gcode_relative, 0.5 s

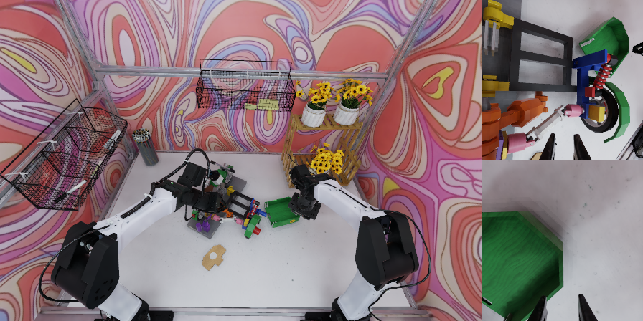R 340 -235 82, 17 -10 -98, -51 -86 0, 25. L 329 67 143, 23 -62 -75, -37 -77 53, 14. Camera -90 15 818, 70 -1 -72, 0 -100 2

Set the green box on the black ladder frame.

T1 G91 G1 X-0.8 Y-5.3 Z-7.0 A-0.2 B0.5 C0.2 S25.5
T2 G91 G1 X0.0 Y0.0 Z0.0 A0.0 B0.0 C0.0 S15.5
